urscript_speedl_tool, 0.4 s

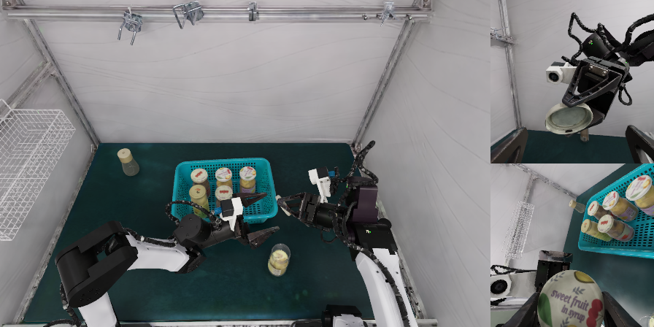R 109 599 374, -85 29 44, 43 86 26, 58. L 62 600 356, 91 -34 21, 25 7 -97, 92. Camera 895, 1 76 65, 100 -1 0

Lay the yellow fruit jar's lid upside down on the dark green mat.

speedl(in_tool([0.005, -0.027, -0.007, 0.08, 0.06, 0.19]), a=5) # right
rq_move(150) # right
speedl(in_tool([0.002, 0.003, 0.046, 0.00, 0.02, 0.04]), a=5) # left
rq_move(4) # left
